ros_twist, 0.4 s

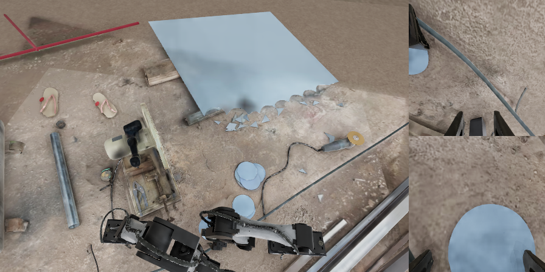R 51 0 36, 18 61 -77, 98 -9 16, 93. L -80 79 163, 0 1 -100, -95 32 0, 32. Camera -111 44 1224, 52 1 -85, 5 -100 2

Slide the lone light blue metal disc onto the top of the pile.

right_twist: {linear: {x: 0.002, y: 0.000, z: -0.032}, angular: {x: 0.00, y: 0.00, z: 0.00}}
right_gripper: {position: 0.093}
left_twist: {linear: {x: 0.000, y: 0.000, z: 0.000}, angular: {x: 0.00, y: 0.00, z: 0.00}}
left_gripper: {position: 0.032}
